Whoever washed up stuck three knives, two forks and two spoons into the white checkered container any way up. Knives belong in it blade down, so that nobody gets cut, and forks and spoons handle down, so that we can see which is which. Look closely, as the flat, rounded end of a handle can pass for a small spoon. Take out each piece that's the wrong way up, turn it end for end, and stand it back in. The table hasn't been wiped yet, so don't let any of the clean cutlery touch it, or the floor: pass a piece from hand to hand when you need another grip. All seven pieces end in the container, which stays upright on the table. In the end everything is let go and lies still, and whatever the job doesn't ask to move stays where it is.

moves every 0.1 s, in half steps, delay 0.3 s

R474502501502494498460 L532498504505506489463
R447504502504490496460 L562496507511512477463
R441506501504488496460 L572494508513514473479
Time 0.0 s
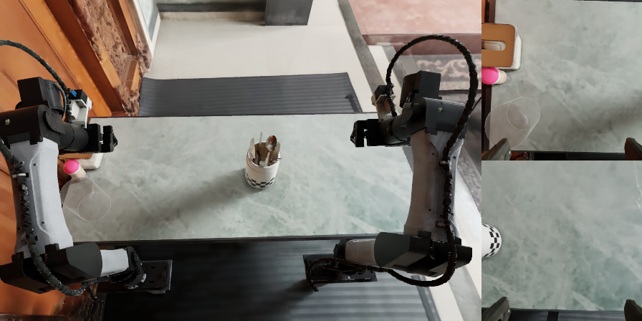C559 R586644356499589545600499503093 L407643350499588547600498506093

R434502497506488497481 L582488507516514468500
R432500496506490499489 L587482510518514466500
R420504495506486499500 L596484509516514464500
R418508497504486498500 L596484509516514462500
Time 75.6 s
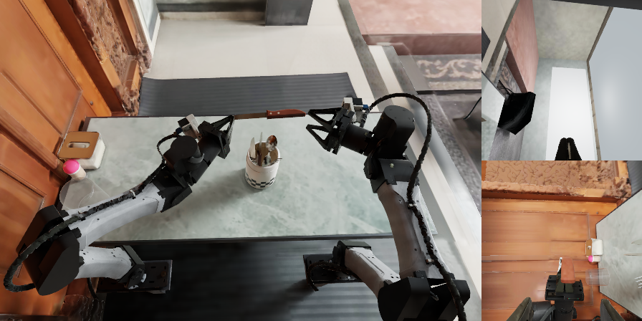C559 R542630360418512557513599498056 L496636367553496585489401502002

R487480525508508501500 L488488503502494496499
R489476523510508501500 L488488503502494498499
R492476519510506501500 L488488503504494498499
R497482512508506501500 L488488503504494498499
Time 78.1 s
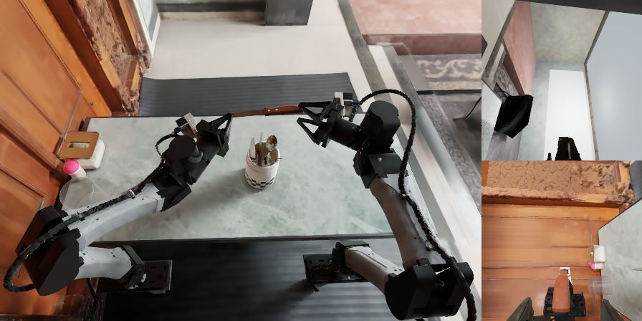C559 R537630366420511559512599498056 L494634367551494586488401500002

R500494500
R500494500
R500494500
R500496500
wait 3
R489504507490502501500
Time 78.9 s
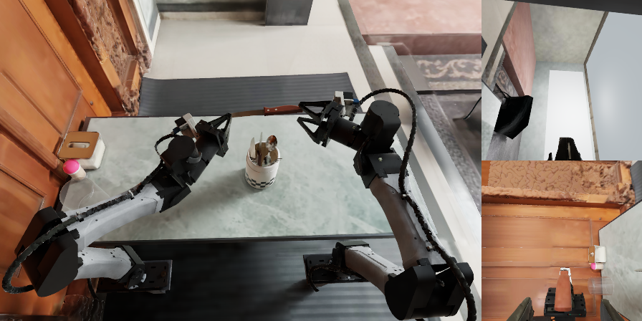C559 R537629366420510559512599499056 L494634367550494586488401500002

R478506516482506500500
R469510521478506500491
R473524525474508501491
R483534526474508501486
R487534523476508501491
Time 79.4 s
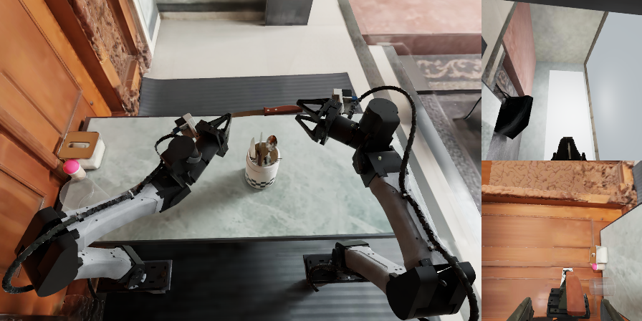C559 R535627366420510559513599500054 L494634367550494586488401500002

R492524513484504500486
R497518506490500501490
R500518502492500501465
R502518502492500501470
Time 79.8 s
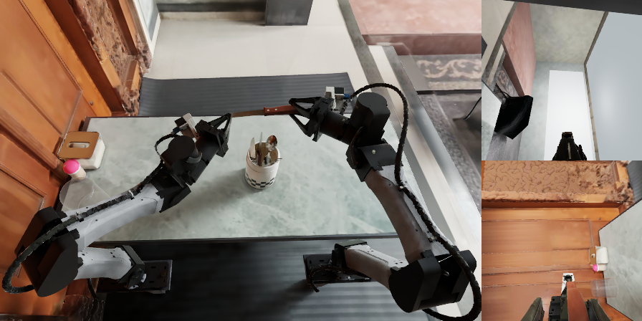C559 R531628369421514560513599494037 L494634367550494586488401500002

R502516504492500501488 L504510500
R502516504492500501488 L504510500
R502516504492500501488 L504510500
R502516504492500501490 L502510502496500504523
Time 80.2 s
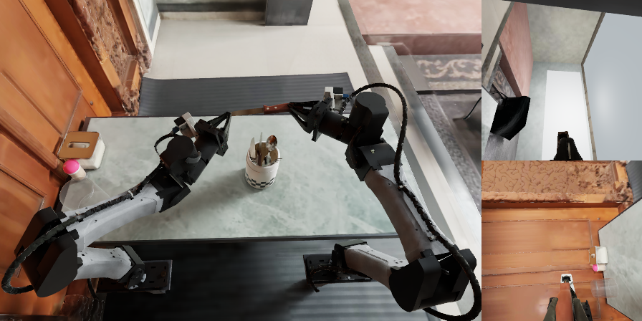C559 R531628369421514560513599494013 L493633367550492586487401498002

R502516504492500501490 L504512502496500504523
R502516504492500501490 L504510502496500504516
R502516504492500501490 L504510502
R500516502492500501490 L502510502
R500514502494500501490 L502510502
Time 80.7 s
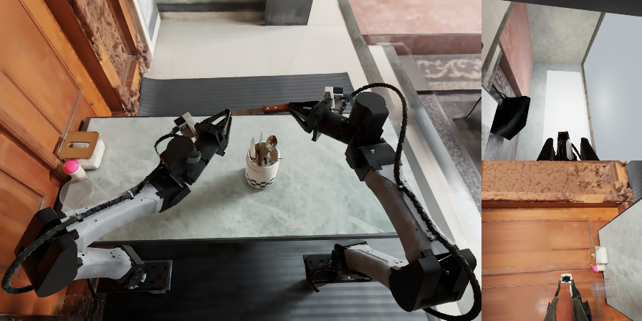C559 R531628369421514560513599494012 L493633367550492586487401498023

R500512500 L486518478496498504500
R500512500 L471528454493498505500
R500512500 L462532443493496507500
R518504500496498483490 L473526451498508518500
